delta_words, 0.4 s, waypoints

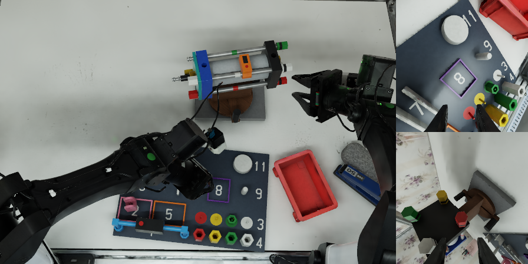R 232 835 414, -60 58 55, 10 74 -67, 35. L 23 915 213, 53 85 -3, 61 -41 -68, 32. Camera 990, 1 94 34, 100 -1 0

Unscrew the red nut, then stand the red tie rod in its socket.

R open 1 L left 5 up 30 away 35 tipaway 16 cw 15 tipright 15 open 6
